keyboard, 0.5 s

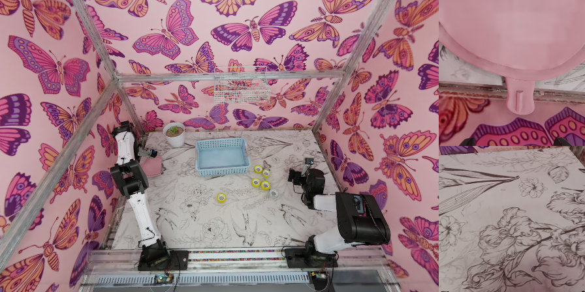R 410 822 506, 12 45 88, 99 -1 -13, 92. L -470 814 578, -24 97 5, 7 7 -100, 56. Camera 895, -1 77 64, 100 1 0

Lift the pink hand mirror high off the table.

L> f1
